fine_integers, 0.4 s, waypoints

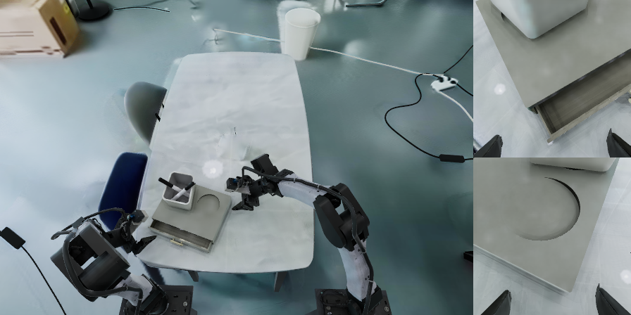R 346 77 46, -7 77 -64, 99 10 2, 69. L 229 382 49, 53 -57 -63, -76 -65 -5, 83. Camera -91 36 981, 55 3 -83, 2 -100 -2
34621,7702,4625,-15927,-17794,-7684,6898,22856,38241,4890,23328,-11143,11365,8343

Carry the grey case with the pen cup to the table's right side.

34133,9659,2951,-15816,-17671,-7465,5561,23369,36478,3036,23218,-10673,11092,7808
